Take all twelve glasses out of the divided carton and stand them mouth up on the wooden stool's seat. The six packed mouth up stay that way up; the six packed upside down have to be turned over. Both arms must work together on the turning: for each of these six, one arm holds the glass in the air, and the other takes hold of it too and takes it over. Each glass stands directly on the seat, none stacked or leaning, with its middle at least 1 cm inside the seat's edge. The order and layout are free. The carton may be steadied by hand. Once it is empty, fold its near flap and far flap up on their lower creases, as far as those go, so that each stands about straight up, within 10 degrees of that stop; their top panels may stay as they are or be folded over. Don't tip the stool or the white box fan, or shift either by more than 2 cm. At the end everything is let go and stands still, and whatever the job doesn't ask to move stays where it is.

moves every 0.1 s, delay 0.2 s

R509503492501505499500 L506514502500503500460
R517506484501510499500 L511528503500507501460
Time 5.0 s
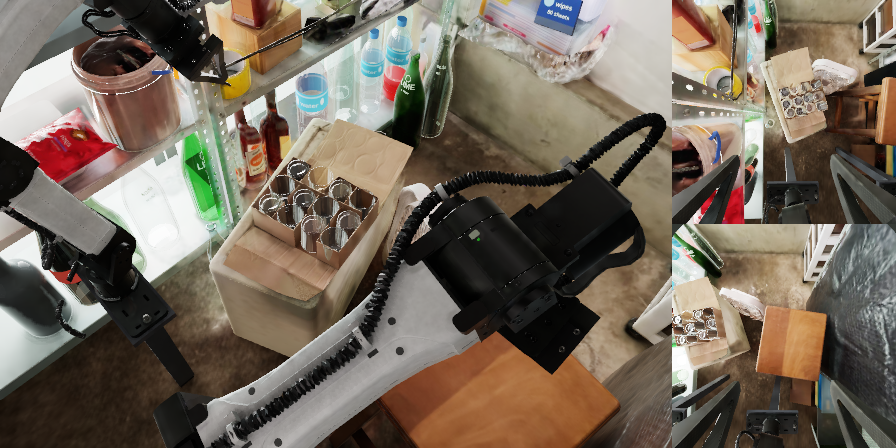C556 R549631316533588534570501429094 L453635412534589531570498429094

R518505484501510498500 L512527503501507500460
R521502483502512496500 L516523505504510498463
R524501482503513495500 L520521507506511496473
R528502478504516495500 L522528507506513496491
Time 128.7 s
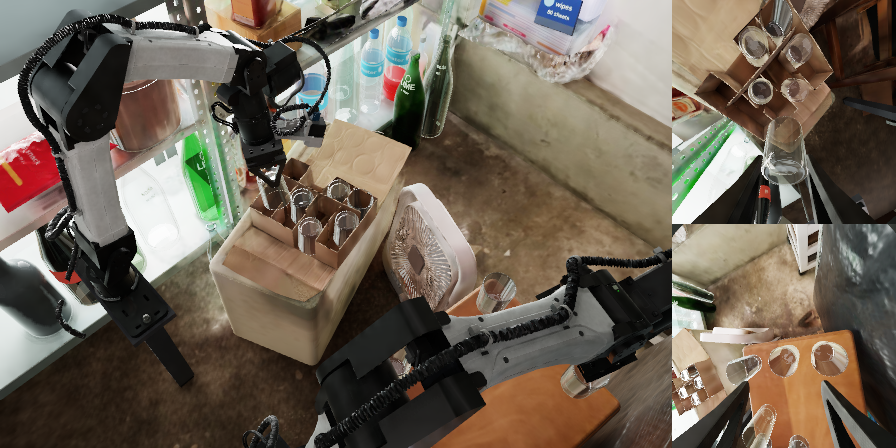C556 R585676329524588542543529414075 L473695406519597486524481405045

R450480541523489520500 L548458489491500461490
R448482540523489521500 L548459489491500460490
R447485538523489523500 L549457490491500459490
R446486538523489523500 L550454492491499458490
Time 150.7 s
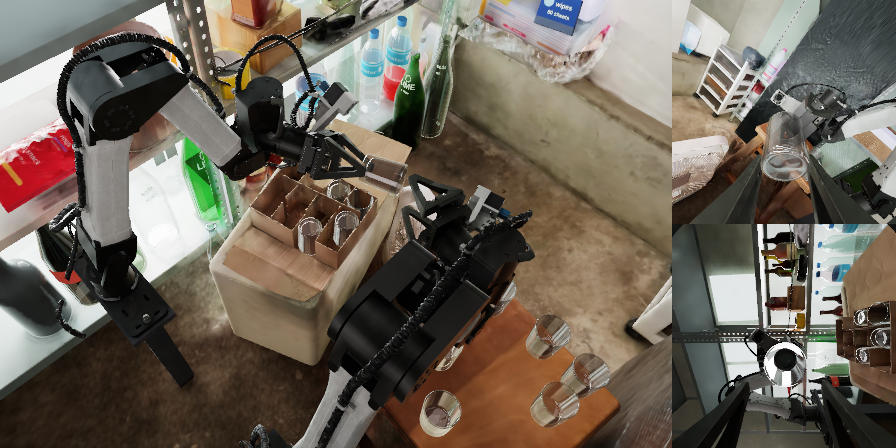C556 R529668379446500584496600498075 L515667388592501460470437428046

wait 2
R494500508
R489500516
R485500523
R488499528
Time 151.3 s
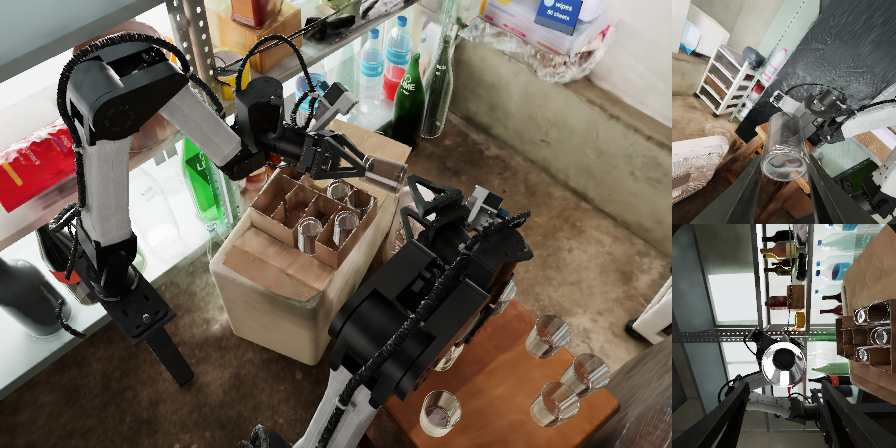C556 R528668380445500583496600498075 L515667388592501460470437428046

R495496527501504499500
R501493525501505499500
R506493518501505499500
R509495513500505500500
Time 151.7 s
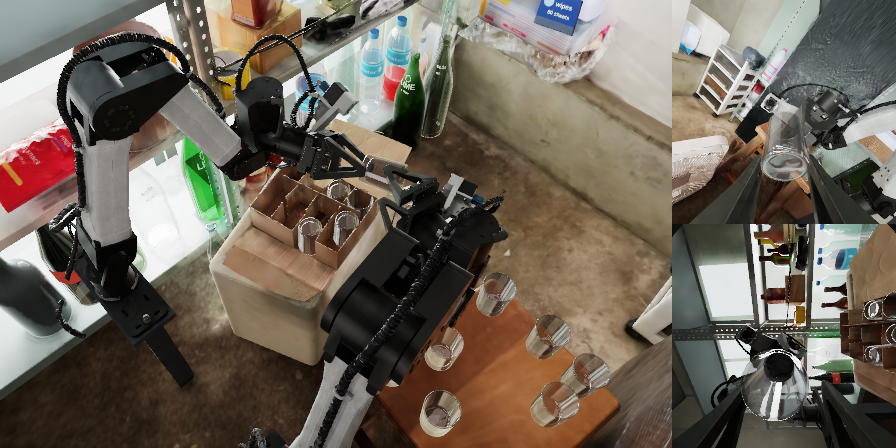C556 R520669386441500581496600497075 L515667388592501460470437429046

R510497509499505500500
R510498508499505501500
R509497507499504500500
R508497507500504500500
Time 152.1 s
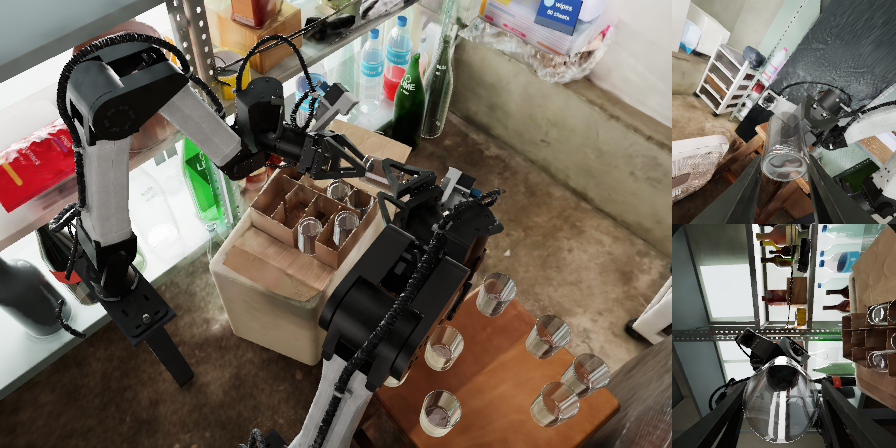C556 R520669388442500582496600498075 L515667388592502460470437429046

R507497506500503500460
R505499504500502500460
R503500502499501500460
R502501501499501500460
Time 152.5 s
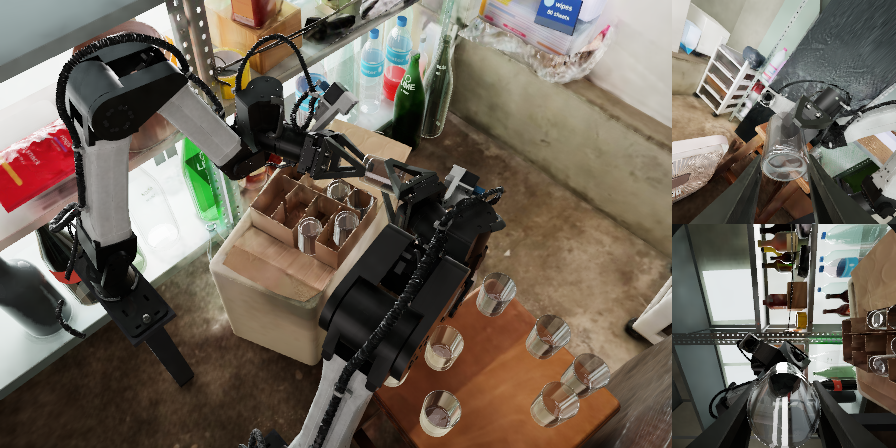C556 R521668389444500583496600498054 L515667389592502460470437429046

R502501501500501500460
R502500501500501500460
R502500501
R502500501
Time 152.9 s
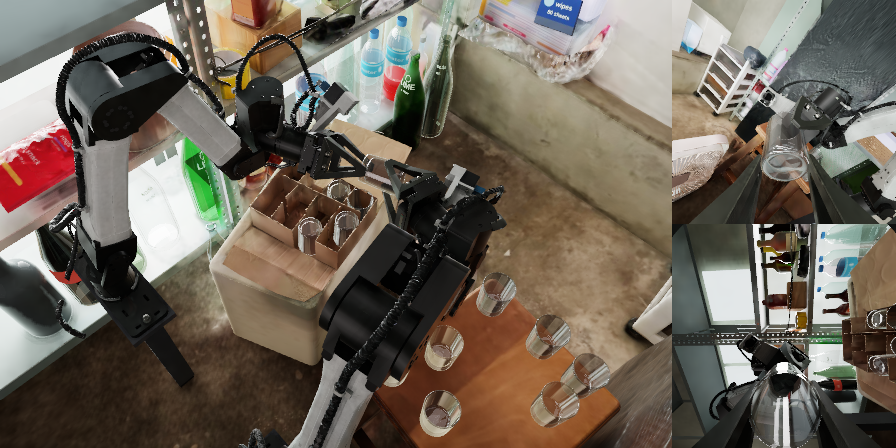C556 R522668389444500583496600497051 L515667389592502460471436429046

L500499500502500499514
L500499500502500499513
L500499500501500499512
R499498499
R498498498
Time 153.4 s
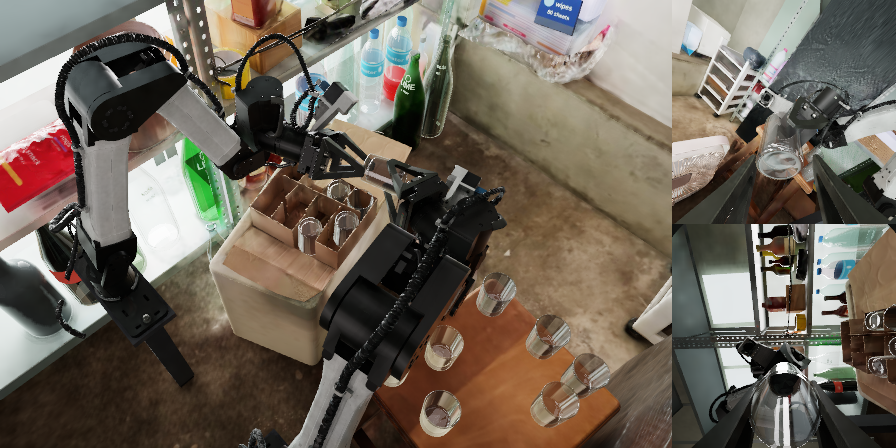C556 R522668390446500584495600496051 L515667389592502461470437428057

R498498498
R511498491500499498490 L490502505500500501500
R524499484499500496490 L479503509501500503500
R524499484498500496490 L479503508501501503500
R525499475494501491490 L479511505503501511500
R517496469490500486490 L483524499503502519500
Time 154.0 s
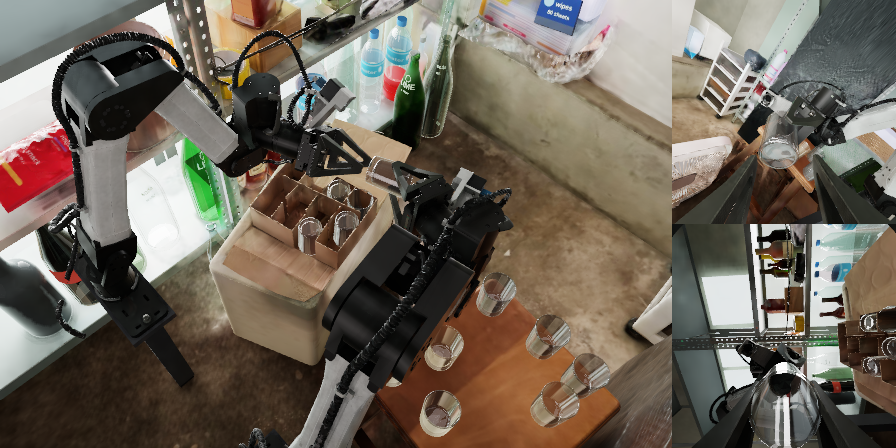C556 R527670388448502585496600495051 L513666391592501462470440426058

R512492463488500481490 L484533498503502526500
R511488459487500478490 L485536500504501529500
R511496457485502478490 L483541501504500531500
R510505455481502480490 L480546500504499533500
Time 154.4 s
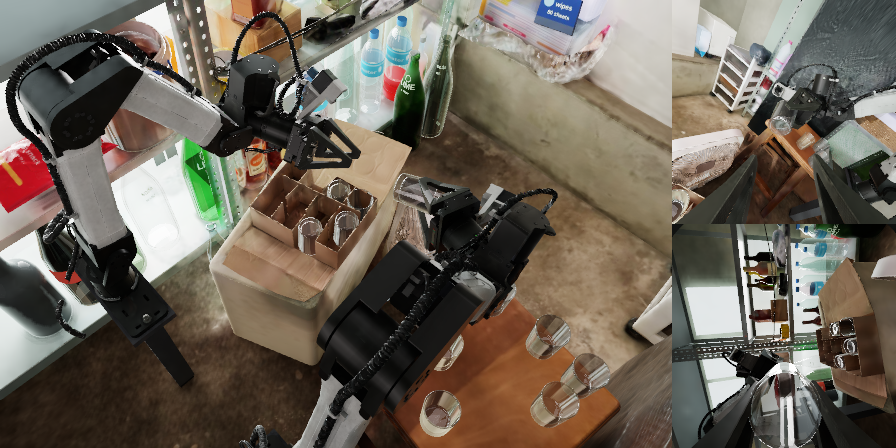C556 R537671381454518587508598484051 L509665392591514462475445420058

R508507454480503481490 L478547499504499534500
R509503455481503480490 L477543498505499534500
R510497456483502479490 L477540497505499533500
R512493458484502478490 L476538497505499533500
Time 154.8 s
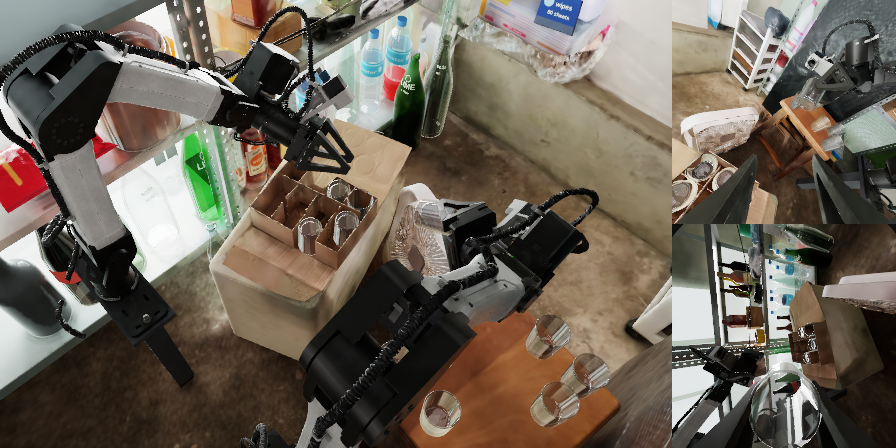C556 R544673370466543584526590464051 L507673395586539466490449415058

R514491459484503478490 L476538495505500533500
R514492459484504479490 L477538494505500533500
R515491459484504479490 L476540495504500533500
R517491460484504478490 L475543495504500534500
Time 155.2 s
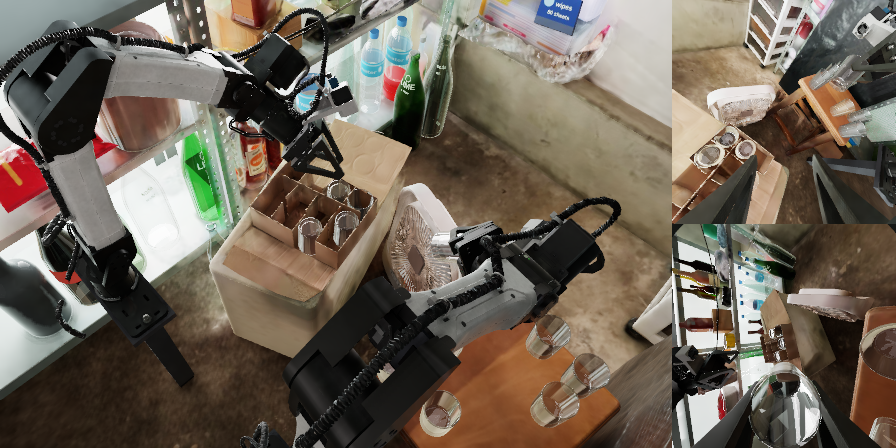C556 R550675358481564574540574446051 L503678397574562474503458409058

R518491460484505478490 L474544496504499535500
R519490461484505478490 L473542496504499535500
R519491460484505478490 L473540497505499534500
R519493459483505478490 L472539498505498534500
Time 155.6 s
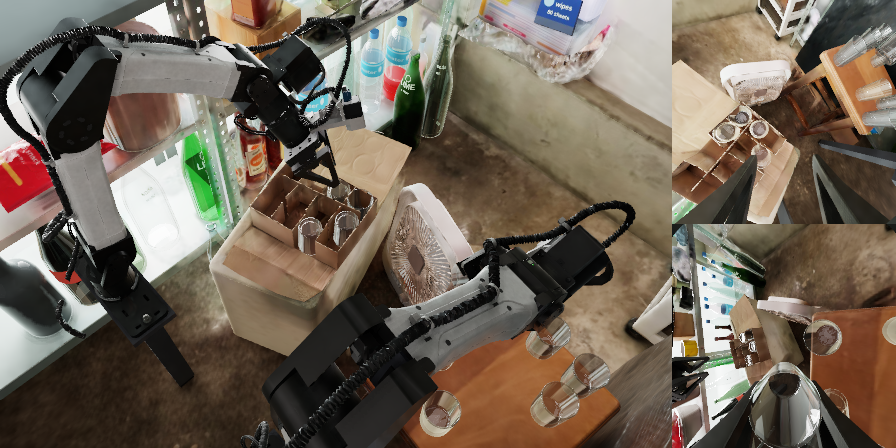C556 R556676347499579562550553432051 L500684398557580482512470405058

R519497458483506478490 L471540498505498535500
R517500457482506479490 L470540497505498535500
R517510458483506479490 L470543498505497534500
R521516462485506478490 L468545497505496533500
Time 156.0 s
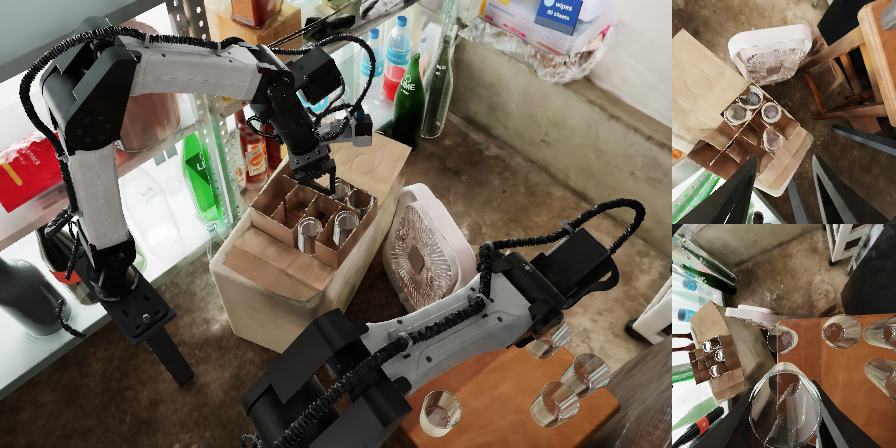C556 R563675337520587546555529422051 L498691400537592491517484403058

R518513472490504481490 L470539497503496529500
R516515484495503485490 L472541497502496524500
R514514494500501487490 L476540497501496520500
R511517498502501489490 L478542496500496518500
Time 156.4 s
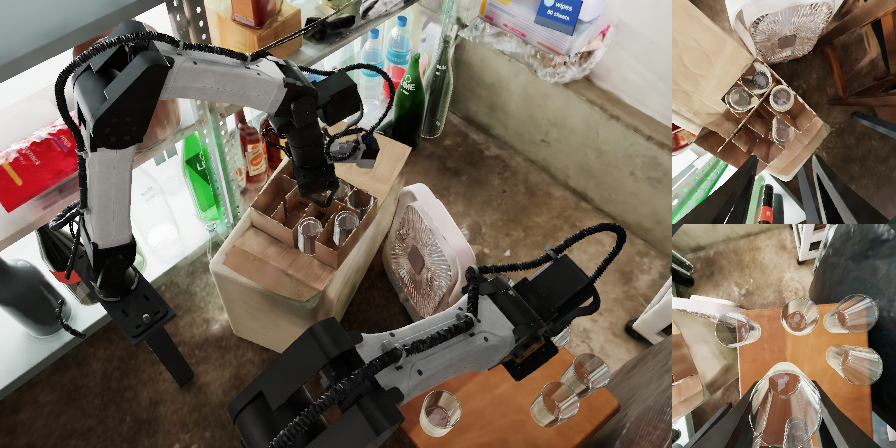C556 R566684326532590529554507416051 L495700400517598499519496402058

R509518499502500492490 L479542494499497516500
R509513500502500493490 L481537493498497514500
R508512502503500494490 L481534493498497512500
R506512501503500495490 L481533492497497511500
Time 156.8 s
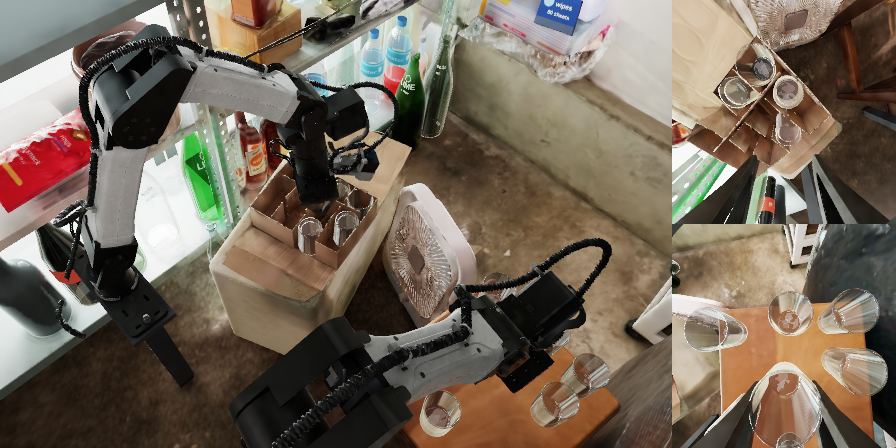C556 R567690324538588527554502416051 L493707401509600502521500402058

R504511500502500496490 L481533491497497511500
R503510500502500497490 L480532490496498511500
R503509500502500497490 L480531490496498510500
R502509500502500497490 L480530489496498510500
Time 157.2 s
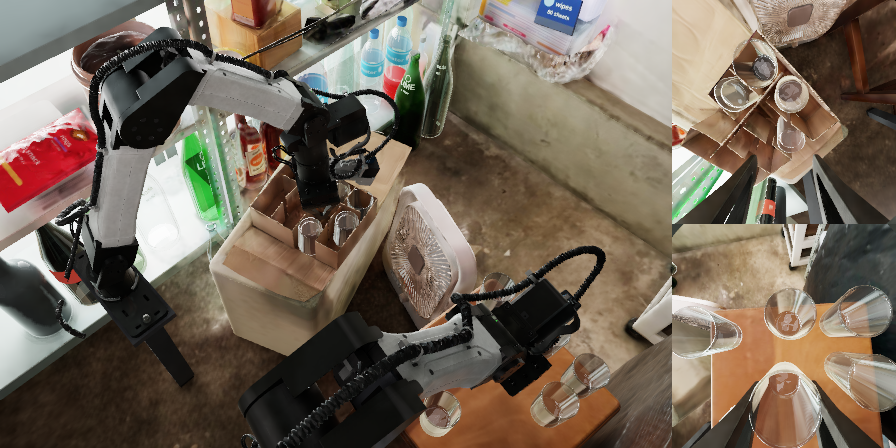C556 R568694324540587527554502416051 L493711402508600503521501402058

R502510500 L480531489496498510500
R501509499 L480530489496498511500
R501506500 L480527489496498511500
R501503500 L480524489496498511500
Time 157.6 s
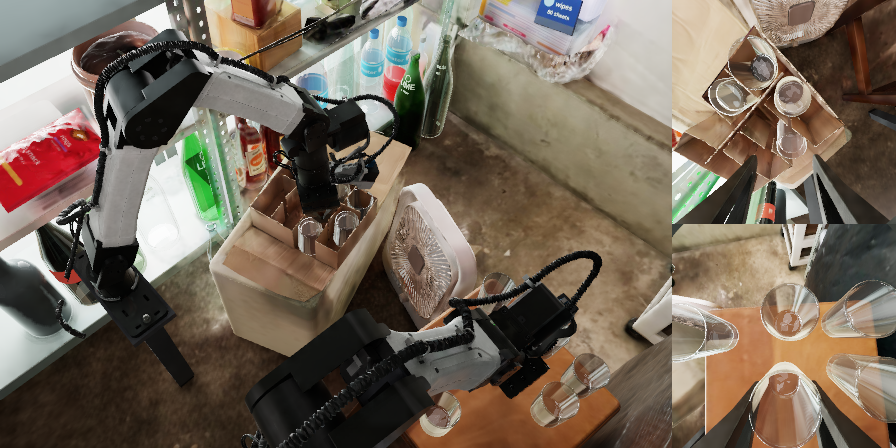C556 R569697324541587527554501416051 L493714402508600503521501402058

L479521489496498510500
L479521489496498511500
R500502499 L481519489496498510500
R500502499 L487511493498498507500
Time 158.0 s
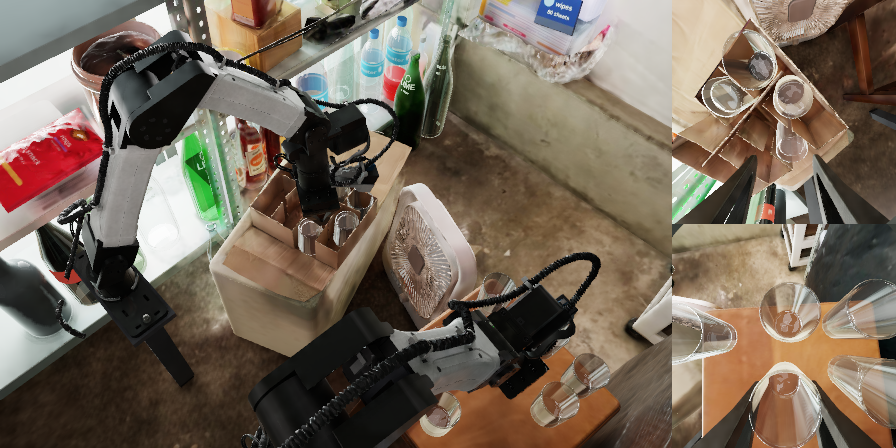C556 R569698325541587528554501416051 L492716402506600503521501402058

L491503495499499504500
L494499498
L495498498
R500498501 L496498498
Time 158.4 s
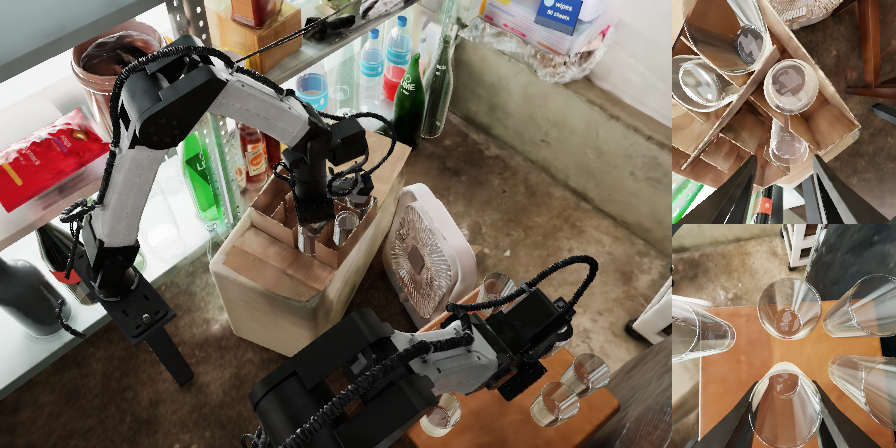C556 R569699324542586528554501416051 L489721400501600501523501403058

L498498499
L499498499
hold
hold
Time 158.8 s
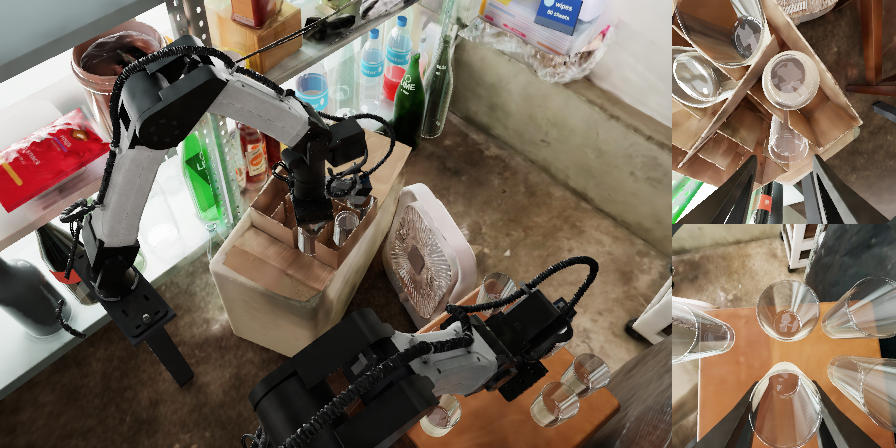C556 R569699324543586528553501416051 L488721399499600501523501403058

L501498501
L501498501
L501498501
L501498501
L501498501
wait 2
R500501500 L502500500
R500503500 L503503499500498499500
R500504500 L503507499
R501504500 L503510499
R502504501 L503512499
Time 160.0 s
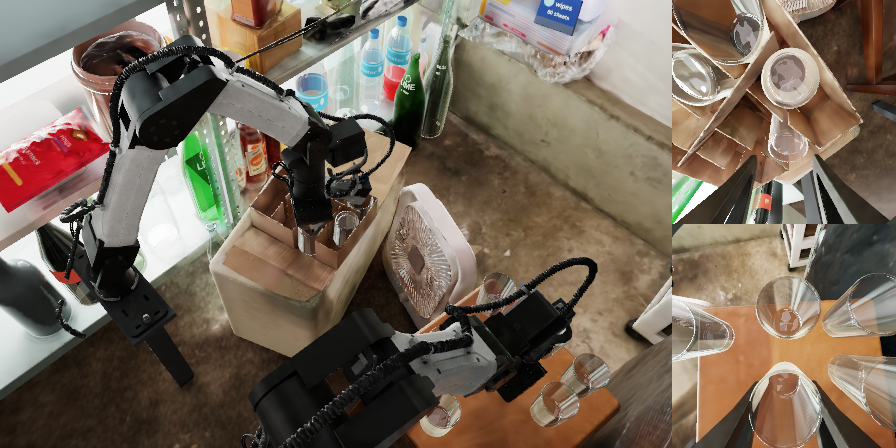C556 R569699324542586528553501416051 L488721399498600500523501403058

R502504501 L504514500
R501504501 L505516501
R501504501 L506518501
R501504500 L506518501
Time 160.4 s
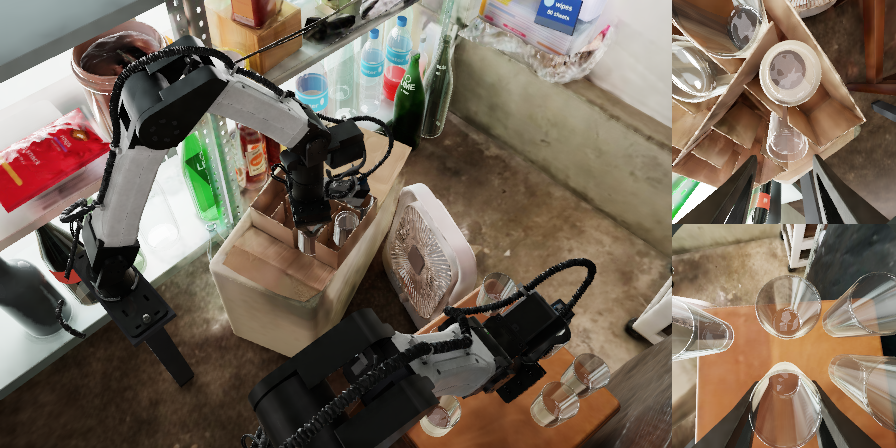C556 R569699324543586528554501416051 L487721399498600500524501403058

R501504500 L505517500
R501504500 L504514500
R501504500 L504513500
R501503500 L504512500
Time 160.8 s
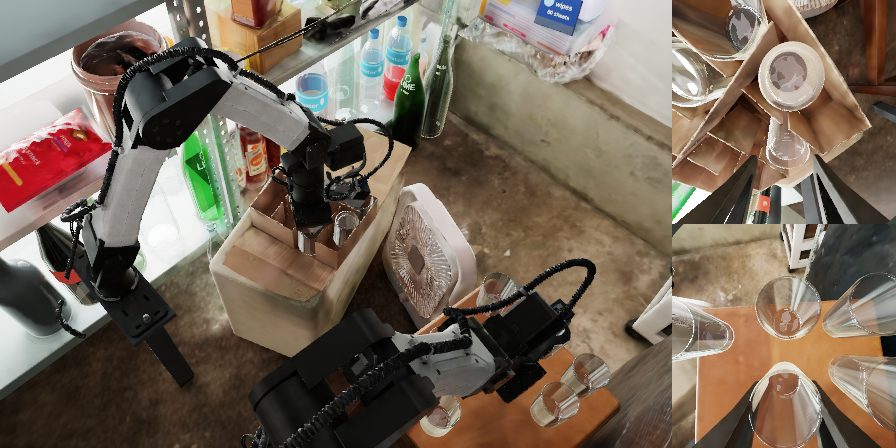C556 R569699324543586528554501416051 L488723399498600500524501403058

R500503500 L505512500
R500504500 L503510500
R500503500 L503506499
R500503500 L502502500
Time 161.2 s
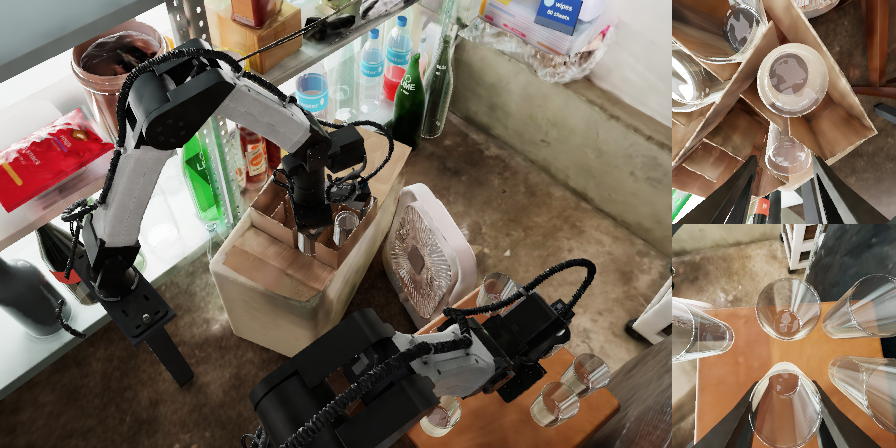C556 R569699324544585529554501416051 L488725399499600500524501403058

R500503500
R500503500
R500503500
R500503500
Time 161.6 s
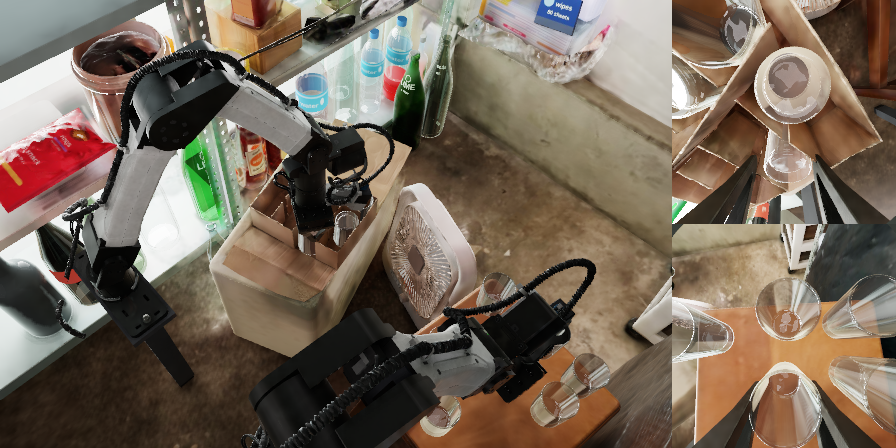C556 R569699324544585529554501416051 L489726399499600501525501403058

R500503500
R500503500500500501519 L499500500500500501460
R500503500500500501519 L499500500500500501460
R499503500500500501517 L499500500500500501460
R499498500 L499500500500500501460
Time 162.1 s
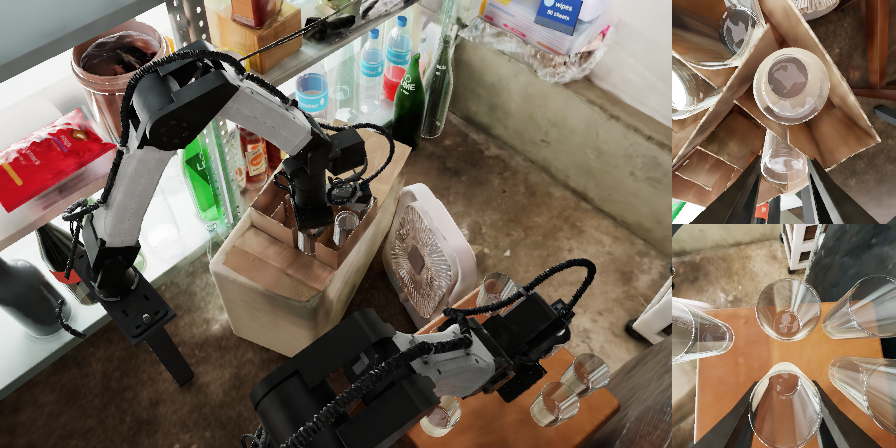C556 R569700324543586528553501415060 L489726399500600501525501403046

R498496501 L500500500500500500460
R498496501
R500487501 L500492500
R501477502 L501484501
R501466502 L502471501
R502455503 L502459501
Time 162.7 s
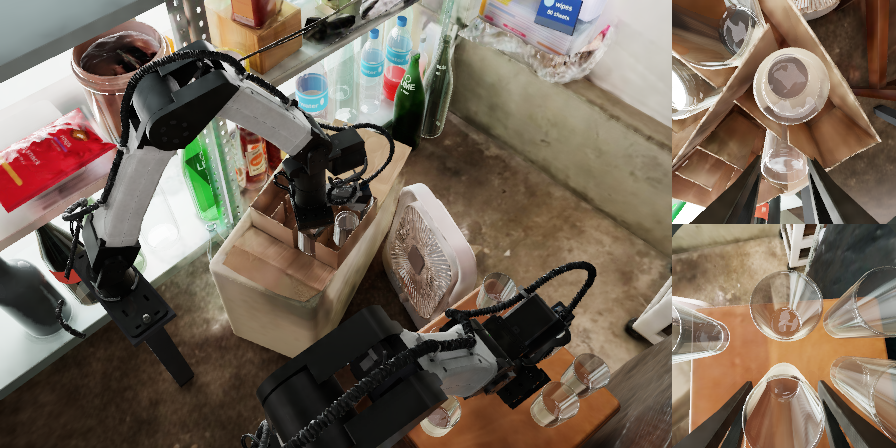C556 R569701324542586528553501415068 L489726399500600501525501403046

R501451502 L504449502
R497454500 L504441502
R491455500500499504500 L504433501501500496490
R487454501501498506500 L502429500500500496490
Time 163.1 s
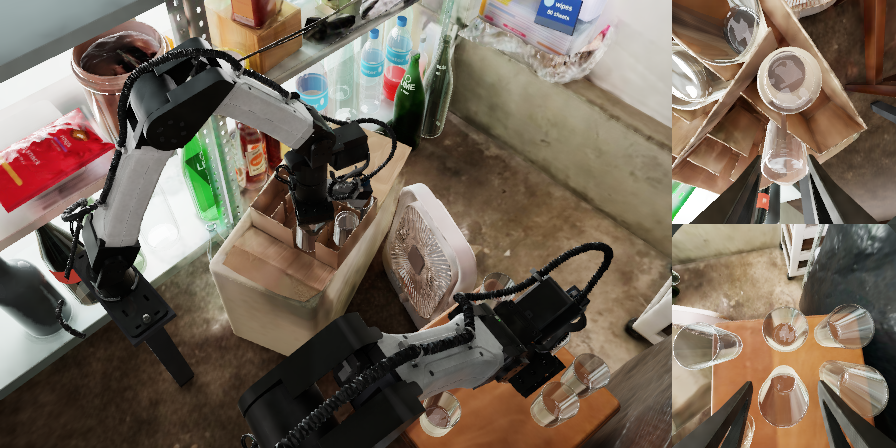C556 R572690325545585529553501415068 L489721399497600499525500403046

R480458508506496511507 L504430497497500490490
R474464515510495515507 L506431494494500484490
R474478513509496515500 L505445493493501484490
R471485517511495518500 L508451493491501480490
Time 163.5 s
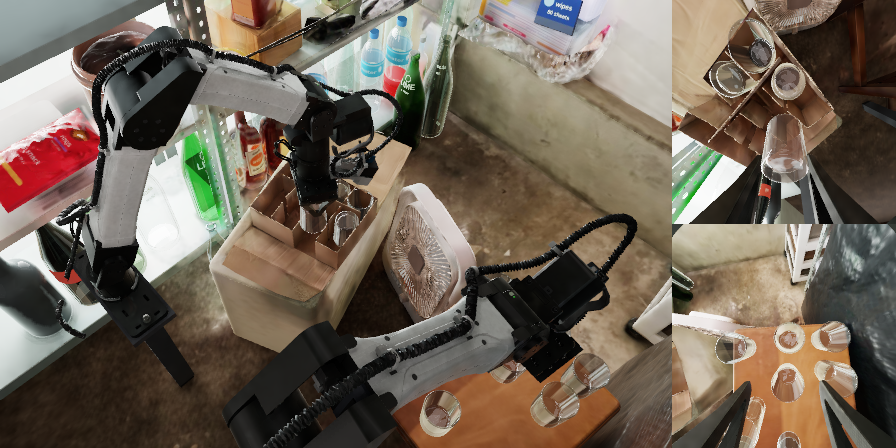C556 R571677328541585533555505417073 L491706399501600500525499403046

R469488521513495521500 L512455493490502476490
R468489527516494523500 L516457492489502472490
R468492531518494525500 L519458491489502468490
R466498532518494526500 L523461491489503466490
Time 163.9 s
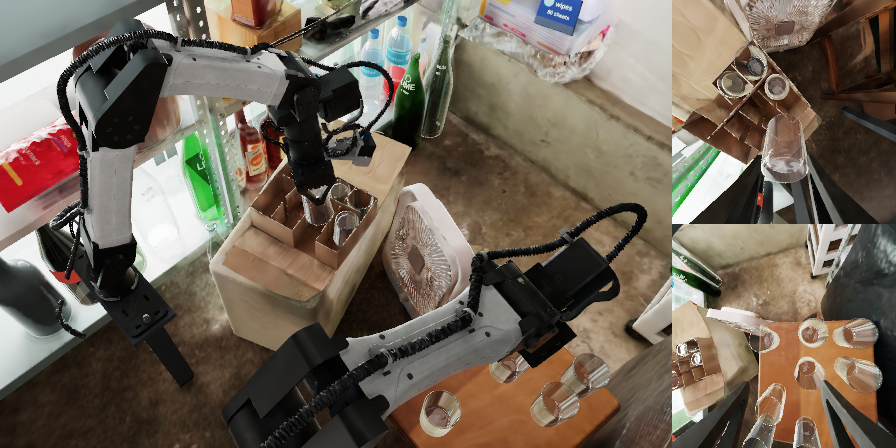C556 R566672333528585544559521422074 L492696398515598491526488404046

R465499533518493527500 L526462492489503464490
R466495533518493527500 L529461494490503462490
R467493534518493527500 L530459495491503461490
R467491536519492526500 L531456495492503460490
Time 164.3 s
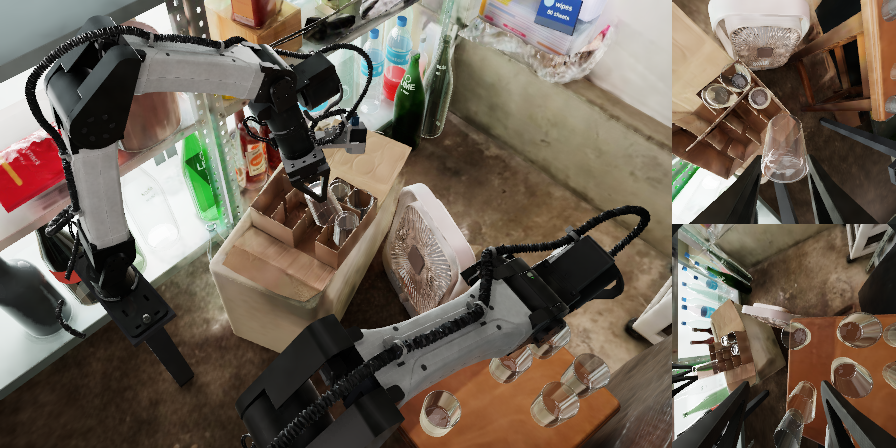C556 R559672341508580559556545431074 L494691394536591479524469408046

R466490536519492526500 L532454496492503459490
R468488537520492525500 L531452496492502459490
R470488537520492525500 L530450497492502459490
R470489537520492525500 L529447497492501458490
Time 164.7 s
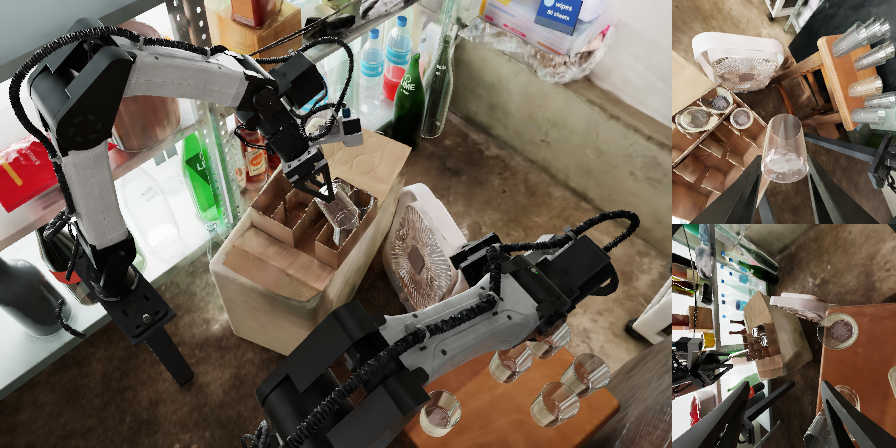C556 R551672350487570571548567443074 L499689392557576469515454413046

R469491535520492525500 L529444498493501457490
R468493534520491526500 L528442499493502457490
R469493533520491526500 L527439500494502456490
R471491533520491526500 L526438500495503456490
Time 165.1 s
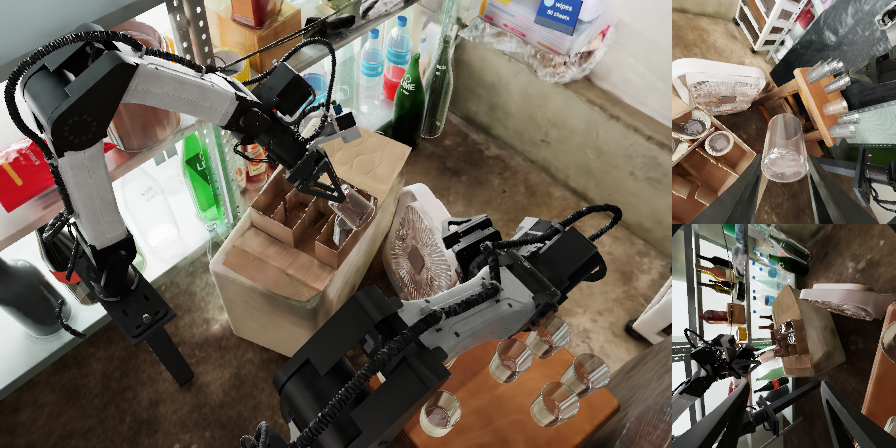C556 R545671360471552580536584459074 L505686389575555464506440421046

R473489530519491524500 L522442500496503459490
R479488523515492519500 L516450500499504466490
R483487520514493516500 L511454498501504471490
R484487517513493514500 L507455497503504474490
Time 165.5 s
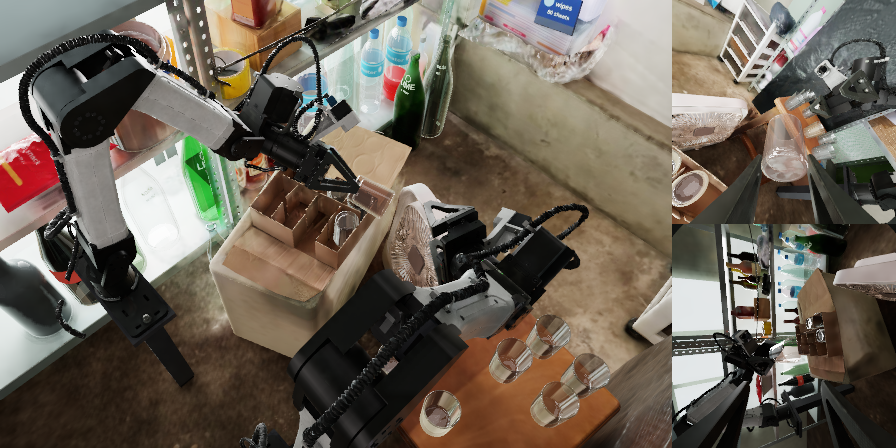C556 R537672369458530585518595475074 L511679389589528463492431428046

R484491515511493513500 L505458496504504477490
R484492514509493512500 L503464494505504480490
R488491510507494508500 L501469493506504483490
R489491508506495507500 L499472493507504486490
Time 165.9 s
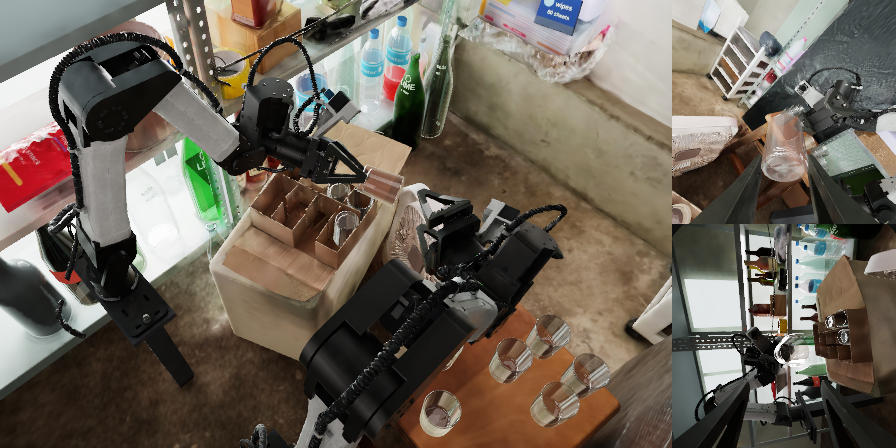C556 R534670374452515587507599487074 L514674391592512464483430431046

R489493506506495507500 L498475493507504488490
R487498507505495508500 L497478494507504489490
R486500507504495508500 L497481494507504490490
R487498506504495507500 L498483495506503492490
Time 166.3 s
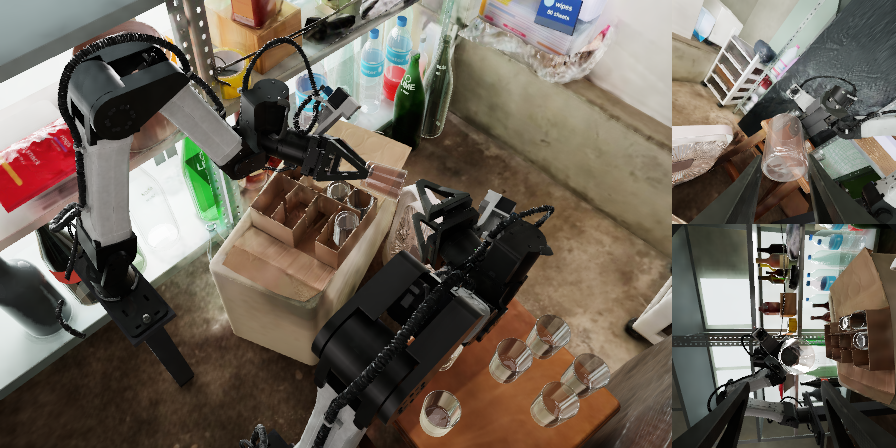C556 R533668377450506586502600494074 L515672390593507464478431432046

R490496503503496505500 L498487497505502494490
R492497501501497503500 L499490498504501495490
R493500499500497503500 L499493499503500497490
R493502499499497503500 L500495500
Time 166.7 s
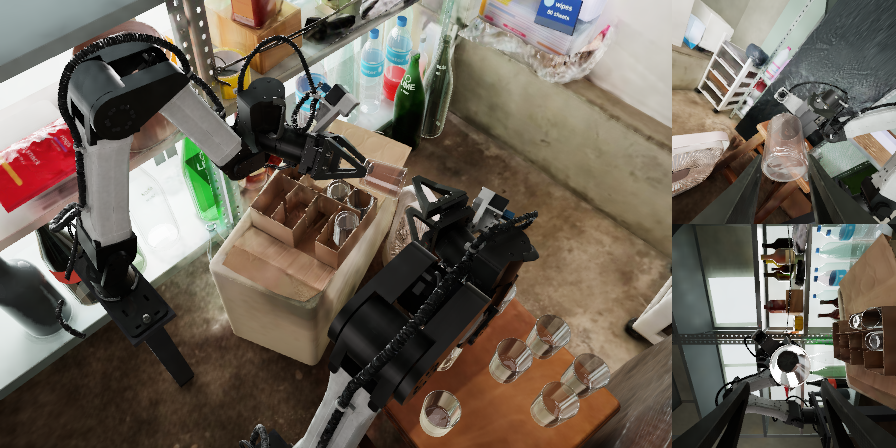C556 R531668379448500585498600498074 L515669389592503461472434430046

R493503500499497502500 L500497501
R494505500498498502500 L500497501
R496505500498499502500 L500497500
R498505500 L500497501
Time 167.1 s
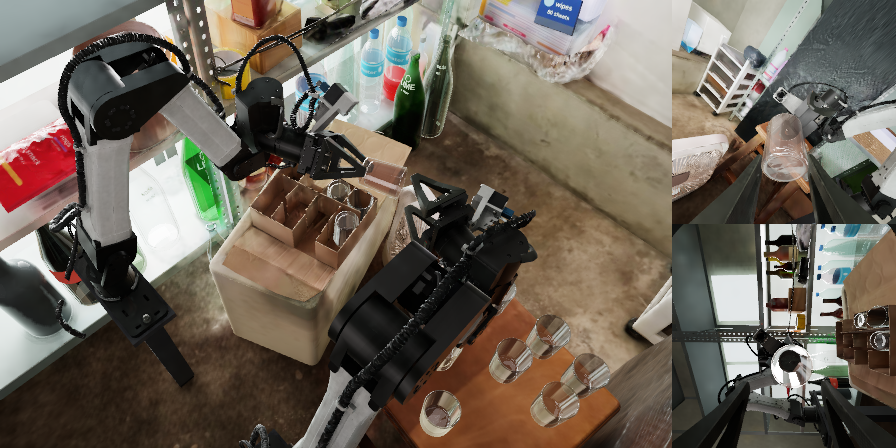C556 R530667379446499584497600499074 L515668389592502460471436429046

R500503500 L500497501
L501497501
hold
hold
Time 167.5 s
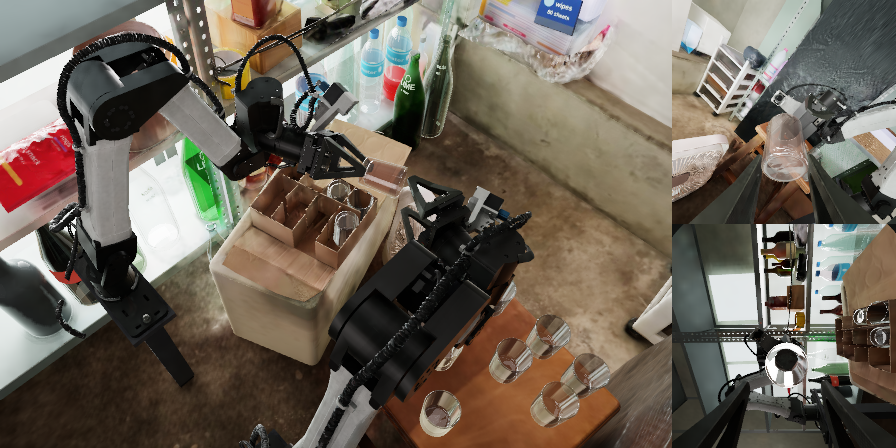C556 R529668379446500584496600498074 L514667389592501460470436429046

hold
hold
hold
R495500508
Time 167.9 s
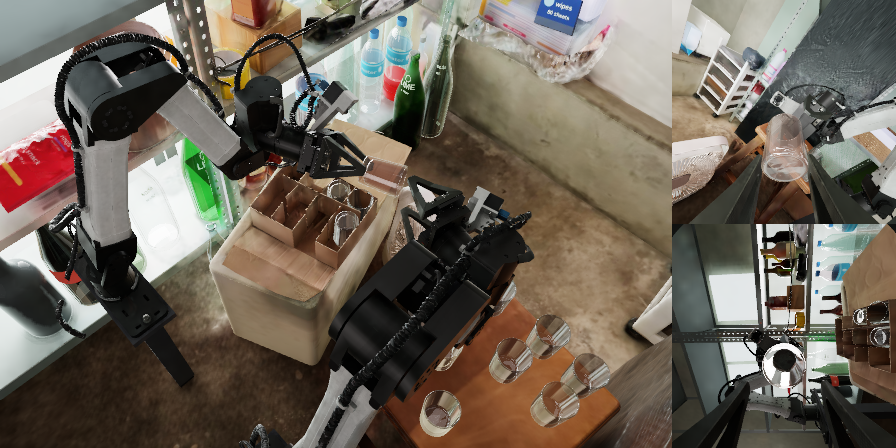C556 R529668379446500584496600498074 L514667389592501460470437429046

R490500516
R486500523
R487499527
R494498526500503500500
